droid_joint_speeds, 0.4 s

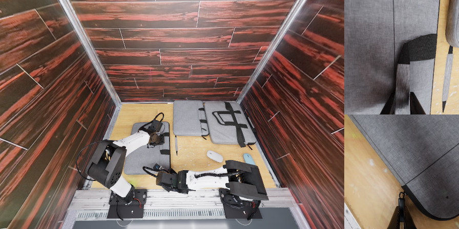R joints 83 110 61 -14 13 25, 89 108 18, 28 41 -87, 82 -58 -1, 8. L joints -25 96 55 -28 5 -29, 314 143 46, 27 -23 -93, 2 -97 25, 18. Camera -46 59 801, 63 0 -78, -1 -100 -1

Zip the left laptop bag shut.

[0.00, 0.00, 0.00, 0.00, -0.01, 0.00, 1.00, 0.00, 0.01, 0.01, -0.02, 0.00, 0.00, 1.00]
